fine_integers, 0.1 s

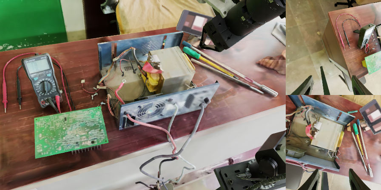R 265 -293 259, 49 4 -87, 39 -90 18, 51. L 317 375 248, 39 -35 -85, -24 -93 27, 66. Camera -81 3 573, 55 -25 -80, -26 -96 12
26452,-29302,25909,28965,6718,7682,5070,31686,37534,24802,27376,-2509,6238,6573

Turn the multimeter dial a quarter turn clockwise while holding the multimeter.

28113,-21453,23205,26855,8804,8674,5038,34586,31950,21687,24303,-4556,6021,6520
